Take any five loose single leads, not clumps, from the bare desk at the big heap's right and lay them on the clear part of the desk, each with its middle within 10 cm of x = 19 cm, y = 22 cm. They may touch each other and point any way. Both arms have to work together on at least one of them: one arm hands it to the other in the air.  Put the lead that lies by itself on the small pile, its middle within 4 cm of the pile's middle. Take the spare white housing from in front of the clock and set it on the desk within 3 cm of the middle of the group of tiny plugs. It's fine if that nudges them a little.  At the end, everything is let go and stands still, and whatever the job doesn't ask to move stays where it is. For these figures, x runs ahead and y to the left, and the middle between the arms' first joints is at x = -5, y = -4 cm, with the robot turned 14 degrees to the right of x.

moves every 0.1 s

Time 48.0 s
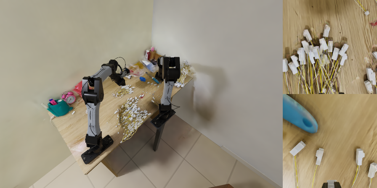C549 R543696452504599510595500468008 L462683435540587529562498422017

R429456484507497500500 L463495423496481500500
R425472479505499500500 L461499431500479500500
R424479479506501501500 L463497437503479499500
R423481480508502502500 L464496438503479499500
R422482480508502503500 L464497437501480499500
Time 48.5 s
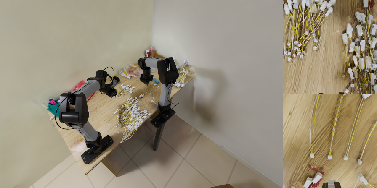C549 R511689439505599509598497481008 L448677403533585541578500438017

R421482481508503503500 L468500446500482499500
R418483484508503504500 L472502454500484499500
R417486484507503504500 L479507464497488500500
R417487482506503504500 L484510471495490500500
R417486482506502505500 L489510485495493500500
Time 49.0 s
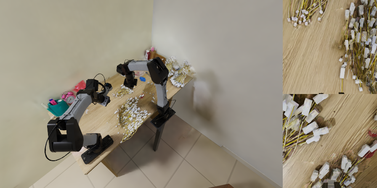C549 R475689425505599511599496490008 L439674383526582550588501453017

R416486482506502505500 L492510493495495500500
R426486485506502505500 L494510498495497500500
R434486487505502506500 L495510498495497501500
R452486492504502505500 L495510498496498501500
R463486495504502505500 L496510498496498501500
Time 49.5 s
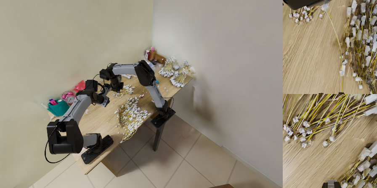C549 R451689416505599512600496493008 L438674382525583550589501454017

R476486499504502504500 L497509499496498500500
R483486502504502504500 L498507499497499500500
R487486504504502505500 L498505500
R488486505504502505500 L499502500
R488487505504502505500
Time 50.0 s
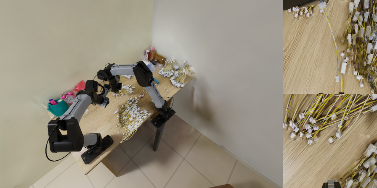C549 R449689415505599512600496492008 L437676382524584548590499456017

R488487505504501505500
R491489503503501504500
R494493501502500502500
R496496501
R498498501
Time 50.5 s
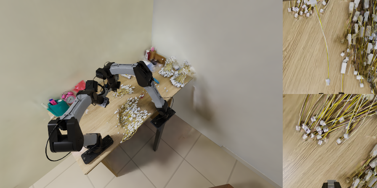C549 R446686416501599516600500491008 L437676382524584548590499456017

hold
hold
hold
L501508500499500500510
L501516501498501500511
L501521504498501500505
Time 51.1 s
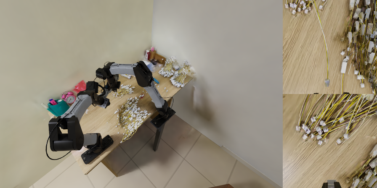C549 R446686417502599516600500491008 L437680382524585546590498456027

L501520506
L501514507501502500500
L501508508503502500500
L501503506503502500500
L502500504
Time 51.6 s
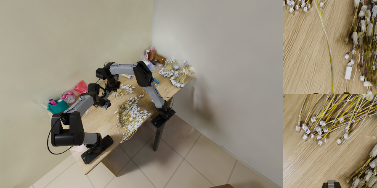C549 R446686417502599516600500491008 L437685384524585546590499456027

L502499502
L502498502
L502498502
L502498502
L502498502
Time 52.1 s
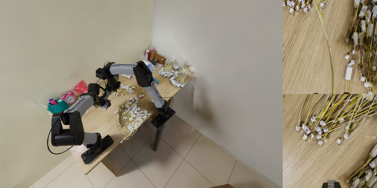C549 R446686417502599516600500491008 L437685384524585547589499455027

L502498501
L501499501
hold
hold
L500499500500500500495
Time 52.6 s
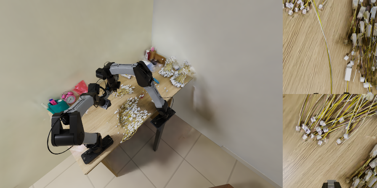C549 R446686417502599516600500491008 L437685385525585547589499454027

L500499500500500500495
L500499500500500500493
L500499500500500500493
L500499500500500500493
L500499500500500500493
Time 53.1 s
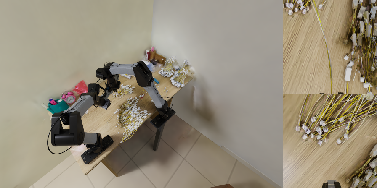C549 R446686417502599516600500491008 L437685385525585547589499454016

L500499500500500500493
L500499500500500500495
L500499500500500500495
L500499501500500500495
L500499501500500500495
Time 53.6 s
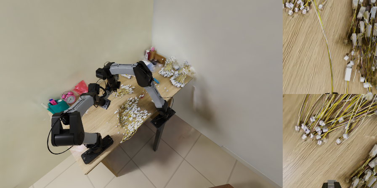C549 R446686416502599515600499491008 L437685385525585547589499454005

L500499501500500500495
hold
L500499501500500500506
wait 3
R500500500500500500520 L500499501500500500490
R501500500500501500520
R500500500500500500511 L500498502
L500497502
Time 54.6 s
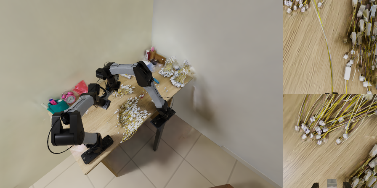C549 R446686416502599515600499491027 L437686384525585546589498454005

L500497502
L500498502
R499493509501500502500 L498497494502500500496
R499486519502501503500 L497497486503500500496
R527484524502501500500 L486497471505497501496
R558487526501503494500 L477502457504495501496
R586491522502503493500 L461511445501491502496
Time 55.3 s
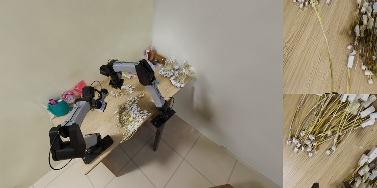C549 R456685423505599515599497487027 L430682376521582553592502460005

R596489518506503495500 L451514442500489502496
R595491517509502498500 L444518439499489503496
R592496518510502498500 L444519440500492503496
R591501518509502498500 L449520440500495502496
R591503516508501497500 L455519442500498502496
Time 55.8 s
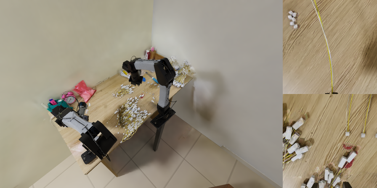C549 R494683432508597523597498476027 L403686348504585553600499493005

R591503514508500496500 L465519450501501500496
R590504512507499496500 L470515456503502500496
R589505514508499495500 L472516465504502502496
R587506515508498496500 L474521471503501503496
R583512511506497495500 L483527481503501503496
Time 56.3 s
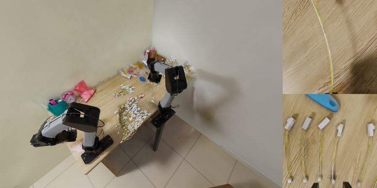C549 R532684443513593535593501464027 L389696330504584554600494502005

R579518506503496496500 L489531488502501502496
R558531500500493497500 L499531495
R539539497499492498500 L509532500502501497496
R516538497499491499500 L511526502502501498496
R504533499500493500500 L510521502
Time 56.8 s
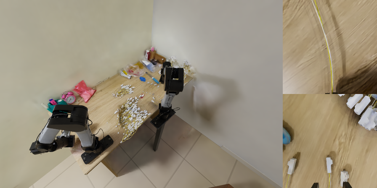C549 R554694448517589541593499464027 L383705327499584554600501501005

R497520498500494501500 L511514503
R497514494499496501500 L513510503502500497496
R498510492499498501500 L513508504502500497496
R499508492 L513507504502500497496
R499507492 L513506504502500497496
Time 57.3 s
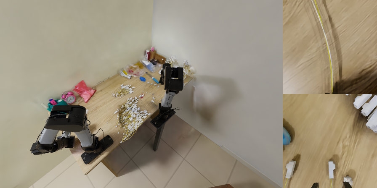C549 R554696448516589543594499467027 L382707327499584554600501501005

R498507493 L513506504502500496496
R499504495 L510504503501500497496
R499501498 L505502502
L503501501
R500498500
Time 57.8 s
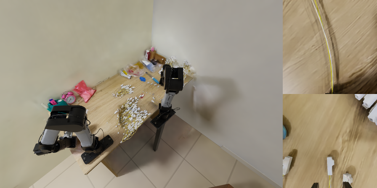C549 R554699446515590541594499467027 L386708328501584555600498501005

R500497500
R500498501
hold
hold
hold
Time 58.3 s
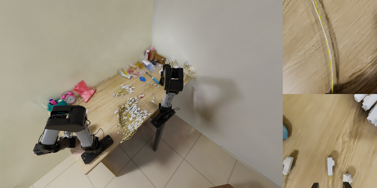C549 R554698447515589542595499467027 L386708328501584555600498501005

L500500500500499500535
L500500500500499500535
L501500500500500500522
hold
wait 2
L493490499500500504500
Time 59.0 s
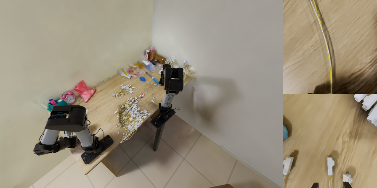C549 R554698447515589542595499467027 L386708328501584555600498501038

L487480498499500507500
L488465512502491504500
L489454526505483500500
L489463545507469496500
L487478556509457493500
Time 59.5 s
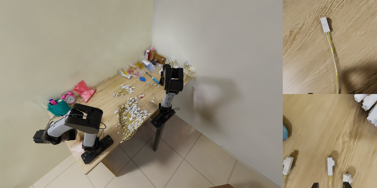C549 R554698447515589542595499467027 L382696338487581557599507512038

L487494561511447491500
L487508559511440489500
L478511559510435493500
L471511558509430498500
L467508552510431501500
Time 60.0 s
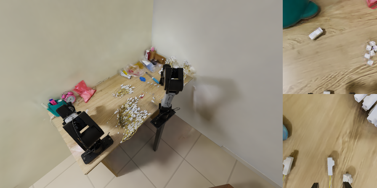C549 R554698447515589542595499467027 L378697365462574555584503554038

L464503542511433505500
L461490525510443509500
L460478515511455512500
L469478507509470511500
L478482503506481508500
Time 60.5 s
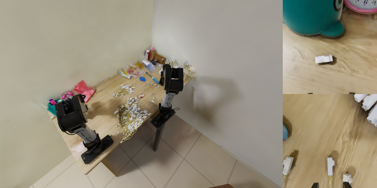C549 R554698447515589542595499467027 L372700375437570534548501588038

L484485501503489506500
L487486504502493506500
L489488504502495505500
L490488504501496505500
L492490504501497504500
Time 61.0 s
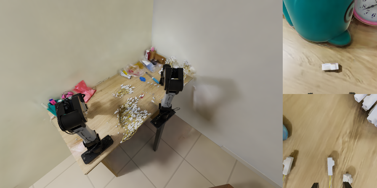C549 R554698447515589542595499467027 L369697375432567531542500591038

L495494503500498503500
L498498501
hold
hold
hold
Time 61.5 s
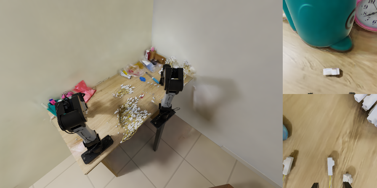C549 R554698447515589542595499467027 L368696375430565529540502592038

hold
R501512499498500501500 L496512501499500499500
R502524499496500501500 L491525501498499498500
R502532499496500501500 L487533501497499497500
R503534499496500500500 L485534501497499498500
R503524503499500500500 L486523504500500499500
